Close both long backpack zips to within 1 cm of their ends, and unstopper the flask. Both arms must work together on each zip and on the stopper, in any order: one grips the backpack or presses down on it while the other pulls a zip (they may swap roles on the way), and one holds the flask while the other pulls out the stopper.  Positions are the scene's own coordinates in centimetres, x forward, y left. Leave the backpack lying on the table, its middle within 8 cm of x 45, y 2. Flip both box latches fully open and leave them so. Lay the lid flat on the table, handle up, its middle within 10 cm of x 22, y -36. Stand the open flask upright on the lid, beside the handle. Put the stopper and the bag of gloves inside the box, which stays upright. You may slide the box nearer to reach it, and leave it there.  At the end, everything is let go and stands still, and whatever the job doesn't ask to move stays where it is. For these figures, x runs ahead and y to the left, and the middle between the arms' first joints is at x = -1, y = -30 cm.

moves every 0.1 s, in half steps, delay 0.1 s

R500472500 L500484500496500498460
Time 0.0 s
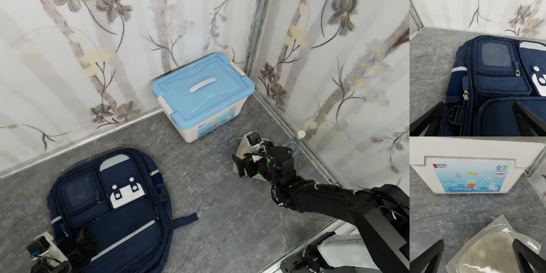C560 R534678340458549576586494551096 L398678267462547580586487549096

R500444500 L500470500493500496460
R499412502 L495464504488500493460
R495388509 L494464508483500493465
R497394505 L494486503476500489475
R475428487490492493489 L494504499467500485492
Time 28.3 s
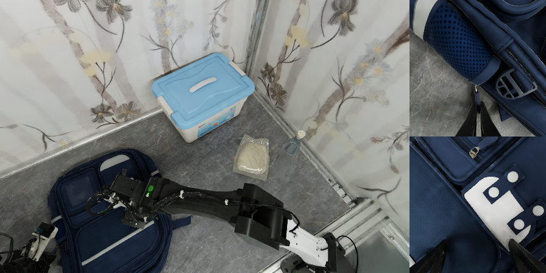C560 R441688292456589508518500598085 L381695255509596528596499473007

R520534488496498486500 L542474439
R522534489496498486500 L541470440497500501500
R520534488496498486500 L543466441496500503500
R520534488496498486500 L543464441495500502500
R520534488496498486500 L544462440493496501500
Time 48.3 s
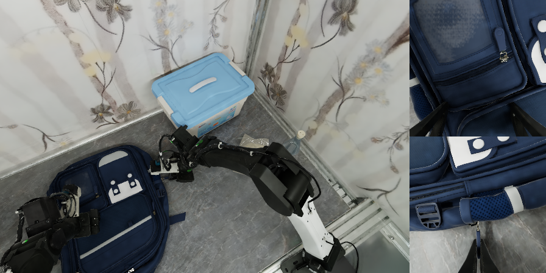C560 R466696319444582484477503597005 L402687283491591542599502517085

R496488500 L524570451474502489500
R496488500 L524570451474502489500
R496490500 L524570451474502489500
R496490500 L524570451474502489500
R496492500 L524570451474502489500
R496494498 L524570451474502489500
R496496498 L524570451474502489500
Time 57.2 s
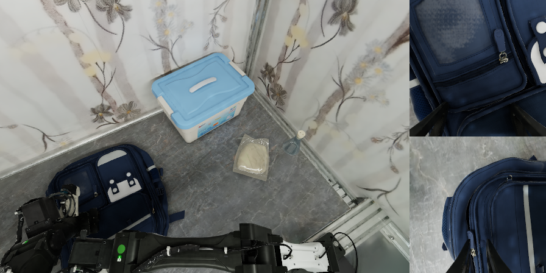C560 R436677246462590479453501588023 L401687284490590544598502518085

L530592444468504487500
L530592444468504487500
R505504496498496499500 L530592444468504487500
R506508497501494498500 L530592444468504487500
R509510496501492498500 L530592444468504487500
R510510494502490496500 L532592445468504487500
R510510494502490496500 L530592444468504487500
R508508493503488499500 L530592444468504487500
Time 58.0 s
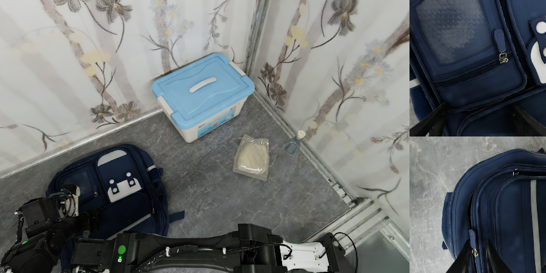C560 R438679245465591479452502588023 L401687284490590544598502518085

R510514494502488496500 L530592444468504487500
R512516495502488496500 L530592444468504487500
R512516495502488496500 L530592444468504487500
R514518496503488495500 L530592444468504487500
R510520494502488496500 L532592445468504487500
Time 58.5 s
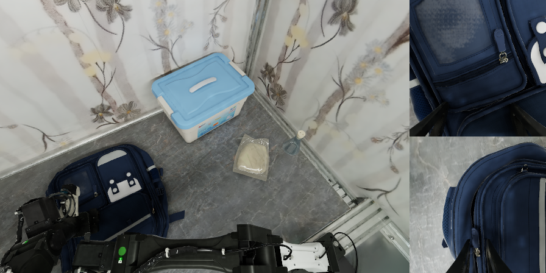C560 R439681245468592479448501586023 L401687284490590544598502518085

R507520495501492498500 L530592444468504487500
R505524496501494498500 L530592444468504487500
R499522497 L530592444468504487500
R494514499500494504500 L530592444468504487500
R494516499500494504500 L530592444468504487500
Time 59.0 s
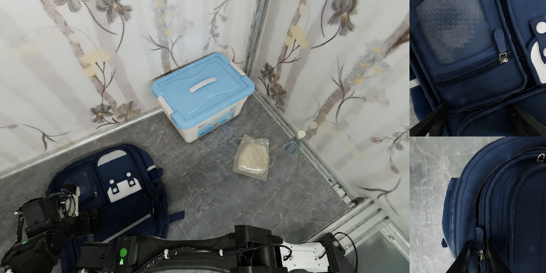C560 R441685244471593479446502584023 L401687284490590544598502518085

R494518499 L532592445468504487500
R492516498 L530592444468504487500
R491516500 L530592444468504487500
R492520498 L530592444468504487500
R500500500500500500500 L530592444468504487500
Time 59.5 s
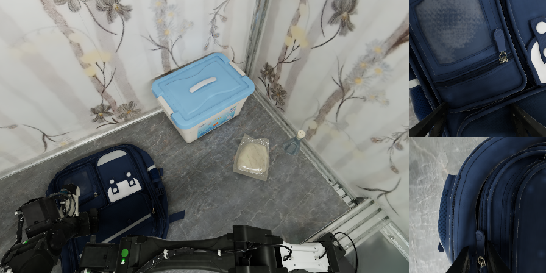C560 R441687244470593479446502584023 L401687284490590544598502518085

R500500500 L530592444468504487500
L532592445468504487500
L532592445468504487500
L530592444468504487500
L530592444468504487500
R500498500500500500495 L532592445468504487500
R500498500500500500495 L532592445468504487500
R499498502500500500492 L530592444468504487500
R499498502500500500492 L530592444468504487500
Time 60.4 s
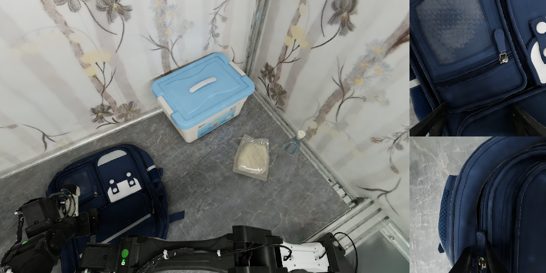C560 R441687244470593479446502584018 L401687284490590544598502518085

R499500502500500500493 L532592445468504487500
R501500503500500500494 L530592444468504487500
R502500501498500499494 L530592444468504487500
R503500499498500499495 L532592445468504487500
R502500496498498499495 L532592445468504487500
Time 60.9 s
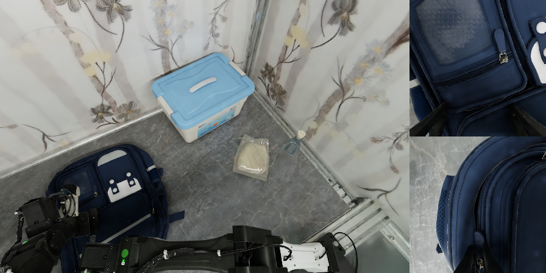C560 R441687244470593480446501584012 L401687284490589544598502518085

R502500496498498499506 L530592444468504487500
L530592444468504487500
L530592444468504487500
L532592445468504487500
L530592444468504487500
L530592444468504487500
L532592445468504487500
L532592445468504487500
L530592444468504487500
R507496504497500501500 L530592444468504487500
R515492510 L530592444468504487500
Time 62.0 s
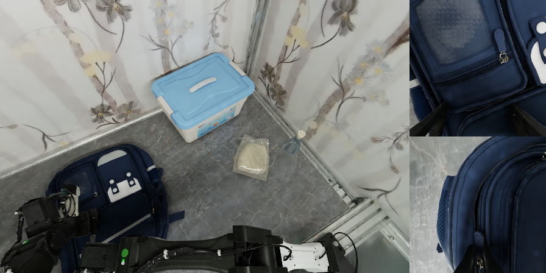C560 R441687244470593479446501584012 L401687284490589544598502518085

R532494524497504501500 L532592445468504487500
R549496535498506504500 L530592444468504487500
R565498548498508504500 L530592444468504487500
R573502558499508502500 L530592444468504487500
R573506562501506503500 L532592445468504487500
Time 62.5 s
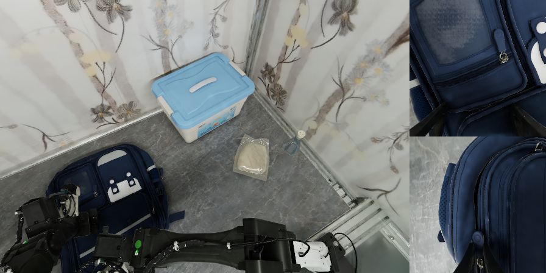C560 R446687248465591475447503585012 L401687284490589544598502518085

R570504565500504504500 L530592444468504487500
R566504572501504507500 L530592444468504487500
R563504577501504507500 L530592444468504487500
R553502583501504510500 L530592444468504487500
R545496581501502512500 L530592444468504487500
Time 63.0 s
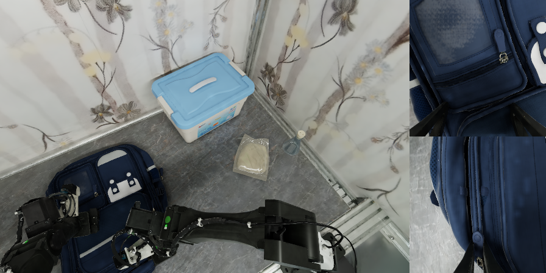C560 R457688259461588471448505585012 L401687284490589544598502518085

R537494583500502513500 L530592444468504487500
R533494586500502513500 L530592444468504487500
R522494587500502513500 L530592444468504487500
R512494588500502513500 L530592444468504487500
R497496585500502513500 L530592444468504487500
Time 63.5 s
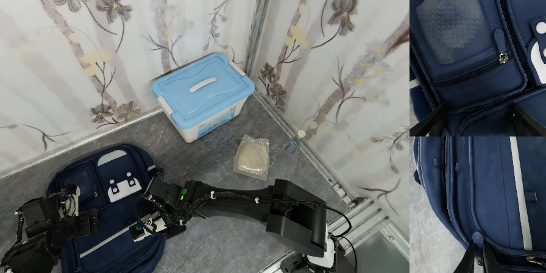C560 R461687273453582467448505586012 L401687284490589544598502518085

R486500585500502513500 L530592444468504487500
R477506585501502512500 L530592444468504487500
R472504590501502510500 L530592444468504487500
R470500590503504511500 L531592442468504487500
R469502592504504509500 L531592442468504487500
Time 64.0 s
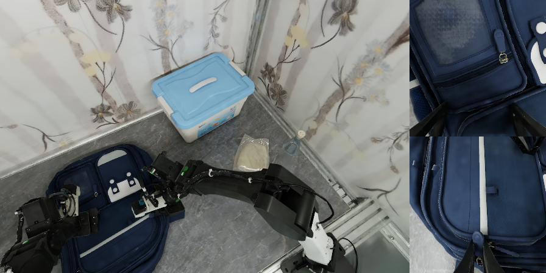C560 R457687286447576462448506585012 L401687284491589544598502518085

R469502588505504507500 L530590444468504487500
R468502585506504506500 L531592442468504487500
R477502567507504504500 L531592442468504487500
R482504559507504504500 L531592442468504487500
R485506553508502502500 L531592442468504487500
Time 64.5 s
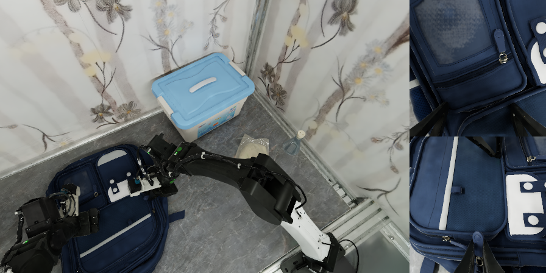C560 R451687299444573460448506585012 L401687284491589544598502518085

R484506555508504502500 L531592442468504487500
R484506555508504502500 L531592442468504487500
R489506546508506502500 L531592442468504487500
R493506539508506502500 L531592442468504487500
R495504538508506502500 L531592442468504487500
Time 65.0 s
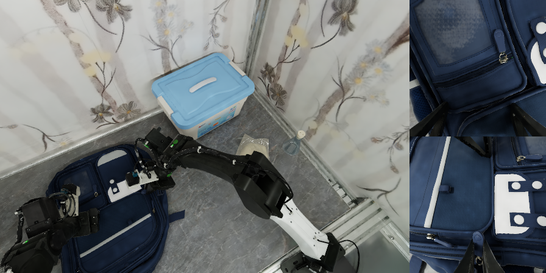C560 R449687303445573459447507584012 L401687284491589544598502518085

R492502544508506502500 L531592442468504487500
R491502547508506502500 L531592442468504487500
R491502550510508503500 L531590442468504487500
R494500545510508503500 L531590442468504487500
R496498541510508503500 L531592442468504487500
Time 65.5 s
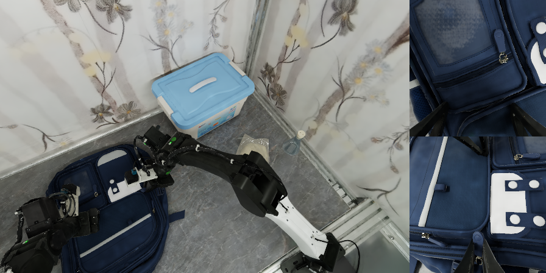C560 R448688305445573459446507584012 L401687284491589544598502518085

R496498541510508503500 L531592442468504487500
R496500541510508503500 L531592442468504487500
R497500539510508503500 L531592442468504487500
R495500538510508503500 L531592442468504487500
R496500537510508503500 L531592442468504487500
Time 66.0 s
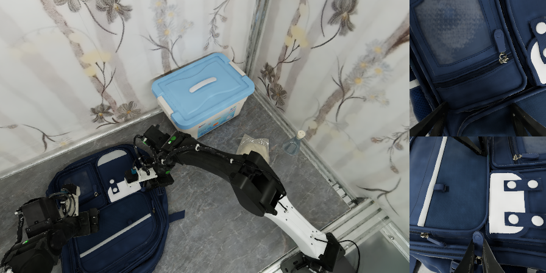C560 R447687306445573459446507584012 L401687284491589544598502518085

R498500533510508503500 L531592442468504487500
R499502527508506502500 L529592441468504487500
R502504517505506498500 L530590439467504489500
R503504511 L530590436465504488500
R505506507 L529590434465504488500
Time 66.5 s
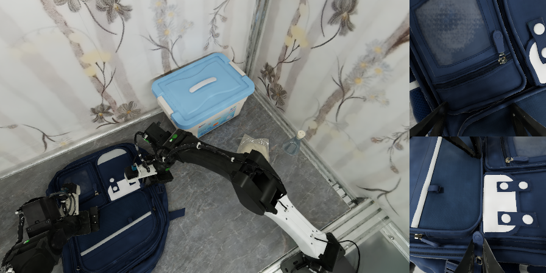C560 R446687309443572462447503585012 L401687285491588546598501518085

R504504505 L529590434465504490500
R504504505 L529590434463504489500
R505502503 L530590432463504489500
R504502502 L528590431463504489500
R504500500 L528590431463504489500
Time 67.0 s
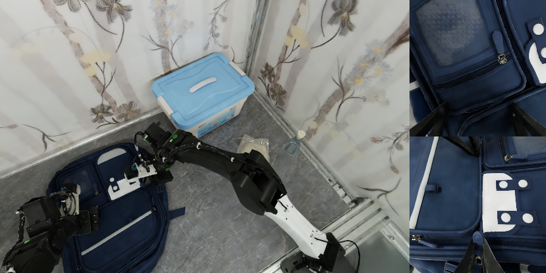C560 R446687310443573463448503586012 L401687286491588546598501518085

R504498500 L528590431463504489500
R504498500 L528590431463504489500
R504498500 L528590431463504489500
R504498500 L528590431463504489500
R504498500 L528590431463504489500
R504498500 L528590431463504489500
R503496499 L528590431463504489500
R503496499 L528590431463504489500
R503496499 L528590431463504489500
R503496499498500499515 L528590431463504489500
R503496499498500499515 L529590429463504489500
R501494494498498499510 L527590428463504489500
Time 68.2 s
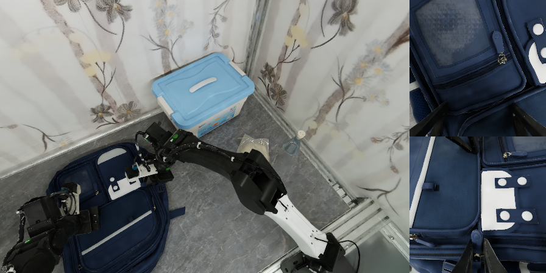C560 R447688312443574465450502587021 L401687286491588546598501518085

R492494477497494501500 L526590430463504489500
R487462470498492504500 L527590428463504489500
R485430474498492504500 L529590429463504489500
R485432476499494506500 L527590428463504489500
R498424487509502509500 L527590428463504489500
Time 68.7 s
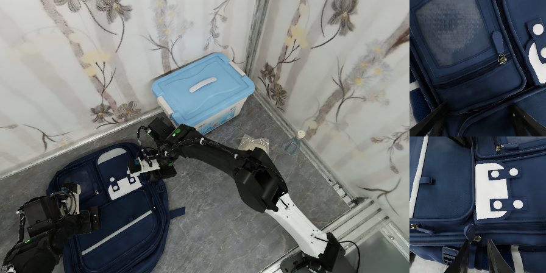C560 R449685315444576467452503588026 L401687286491588546598501518085

R518432492518512505500 L527590428463504489500
R534430505526520507519 L514590423463502489500
R532418524534524514519 L497590417463500489500
R515434526528518515511 L499590418463500489500
R518448535528518515500 L479590412463498489500
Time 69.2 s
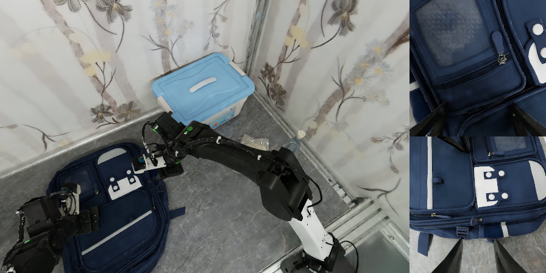C560 R458672315442580483461491592044 L401687286491588547598500517085

R529462543529522513500 L459588403463494489500
R531474535524518511500 L457588402462492491500
R531456539526520514500 L447588399461490493500
R531444544532520517500 L445586400460488494500
R528452533528516515500 L454586405460490494500
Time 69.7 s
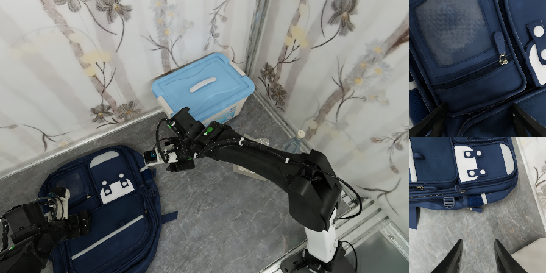C560 R468667323440580504474475593045 L394687283493588547598498519085

R532450538530518516500 L448586402463488494500
R535450541532520517500 L447584401463486494500
R531460535526516514500 L454584405463488494500
R533454540528518515500 L449584405464486492500
R535450544532520517500 L446584405464486492500
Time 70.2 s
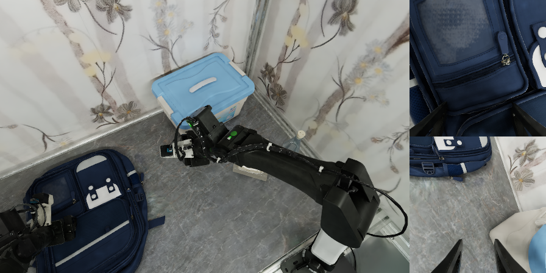C560 R480660330441576526487459590045 L383687278491588546597498523085

R532458533528516515500 L454584407464486492500
R535452537531518514500 L451582405465486490500
R536446542534518516500 L449582405465486490500
R531454535531514514500 L457582411465486490500
R533454536531514514500 L461582411467486489500
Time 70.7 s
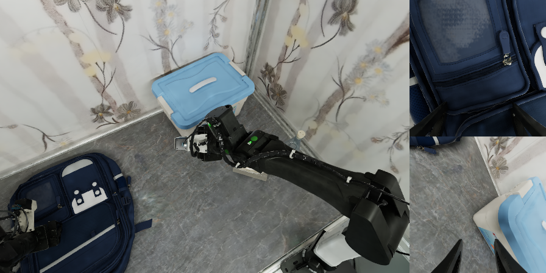C560 R492654337444569546501445584045 L372688274489589544596499527085

R527454535532512513500 L470582416467486489500
R525456529530512512500 L473582420467488489500
R516458525527508512500 L478582422467488489500
R509462521523506512500 L488582425468490487500
R506466519521504511500 L498582428470490488500
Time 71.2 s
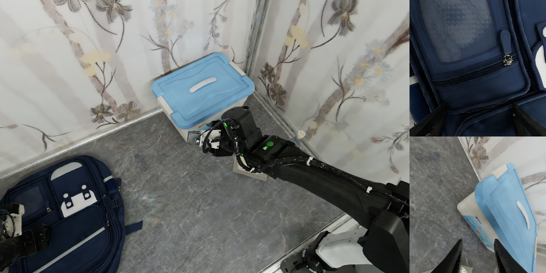C560 R501650342449561561512435575045 L366688271488589543596499530085

R502468517519502510500 L503582431470490488500
R500470513518500509500 L505582432470490488500
R498470512518500509500 L505582432470490488500
R497472510516500509500 L505582432470490488500
R498474508515500510500 L505582432470490488500
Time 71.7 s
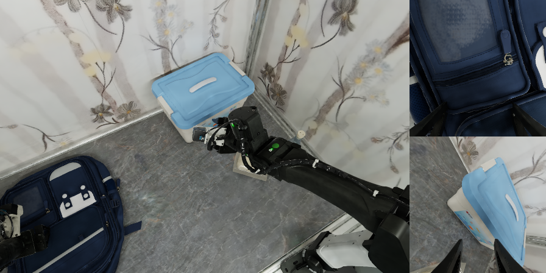C560 R505647345452556567516430570045 L365688271488589543595499530085

R496474507515498510500 L505582432470490488500
R490476506513496509500 L505582432470490488500
R485478503511494508500 L505582432470490488500
R481478501510494507500 L505582432470490488500
R481480501509494509500 L505582432470490488500
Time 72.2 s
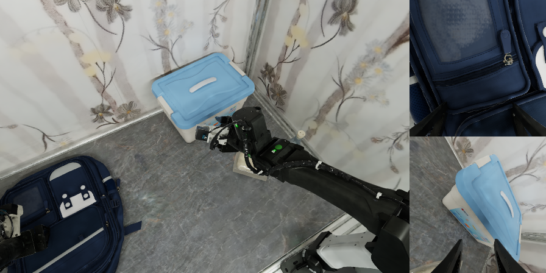C560 R507646346453554570518428567045 L365688271488589543595499530085

R481480501509494509500 L505582432470490488500
R482484499507494508500 L505582432470490488500
R486488497506494506500 L505582432470490488500
R490494497503496504500 L505582432470490488500
R493498496 L505582432470490488500
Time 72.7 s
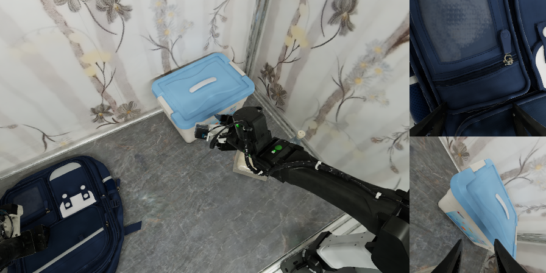C560 R506644347451550572519426564045 L365688271488589543595499530085

R495498497 L505582432470490488500
R497500496 L505582432470490488500
L505582432470490488500
L505582432470490488500
L505582432470490488500
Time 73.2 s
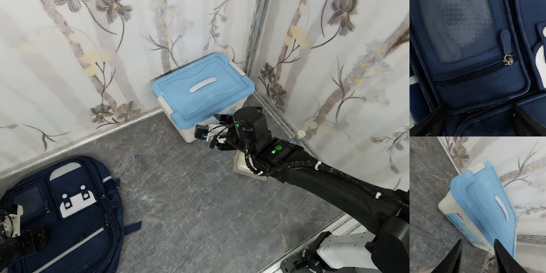C560 R505644347450549572519426564045 L365688271488589543595499530085

R494508499507498495500 L502558449470490488500
R489514499515496492500 L502534467470490488500
R490512501515496492500 L502532467470490488500
R492512507521496491500 L505506473475492491500
R491510513527498492500 L506476480481492492500
R486518513529498488500 L506454489486494492500
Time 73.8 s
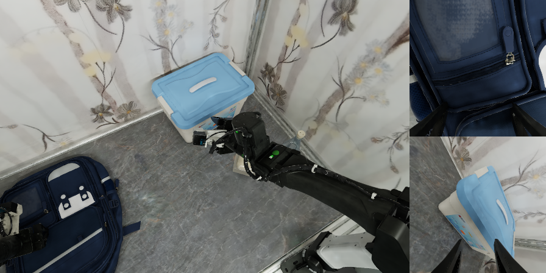C560 R504645345448545573514421559045 L364687269488593534595500532085

R484522512532498488500 L523438499496496495500
R483522516533498486500 L541434499502500496500
R486522517533498486500 L562438490503502495500
R486520517534498487500 L576434493505502496491
R484518517533498488500 L582440494507502495491
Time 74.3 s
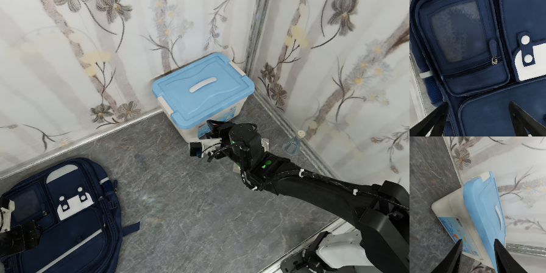C560 R500649345447535577506411545045 L368675269487594533595502532083

R485518515533498488500 L587452495507502495482
R483516516534498487500 L589458495506502494482
R484514517534498487500 L588460497507502495482
R483514518534498487500 L586458496507500495482
R483514523531500489500 L585460494506500497482
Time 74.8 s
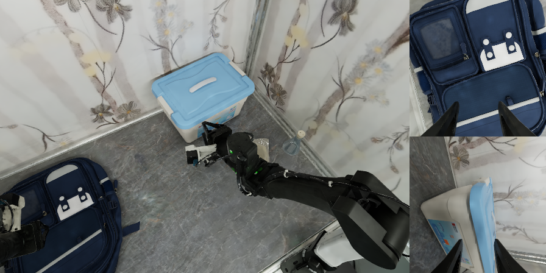C560 R497651346445524580498404528045 L383664270487592538596501529052

R482512529528500490500 L583458493508500498482
R481510531525500491500 L583462493506500497482
R482504533519502494500 L582464492506500497482
R480496537513504498500 L579466492506500497483
R482490538509504500500 L572474489505498496486
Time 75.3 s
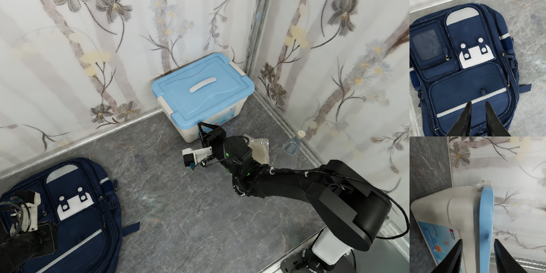C560 R494655349444517581491401515045 L400654270488589544597501525017

R487494532506504501500 L556482489503496495489
R492504528 L545488488502496496493
R492510523 L538494489
R492510523 L535494489502498496500
R495508522 L532494492
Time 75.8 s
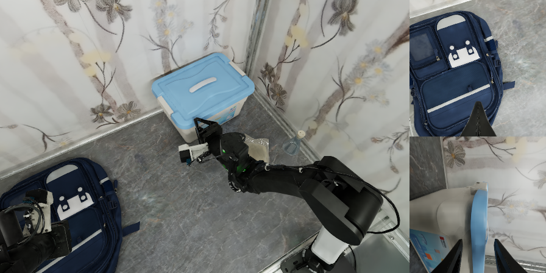C560 R491653352444514581492401512045 L410648270488587547597500524000

R495510522 L525496491
R498510521 L523498492
R498510521 L520500493
R498510521 L520498493501498498500
R498512521 L517498493
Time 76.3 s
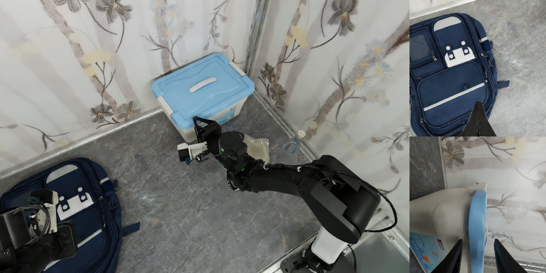C560 R490652352443514581492401511045 L414646270488587548597500524000

R497514523 L513500493
R497514523 L507504495
R498514521499504497491 L506508494
R500512521498504499491 L505508496
R501514519499504497482 L505506496
